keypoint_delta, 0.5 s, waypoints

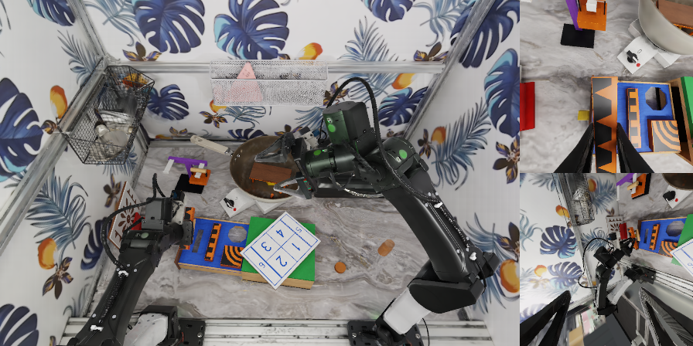R 27 459 367, -88 46 13, 44 89 -14, 92. L -219 758 389, 14 81 57, 99 -11 -10, 26. Camera 902, 1 78 62, 100 -1 0

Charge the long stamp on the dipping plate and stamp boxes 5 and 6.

R500500500498496501502504500 L496465472541416546596419550
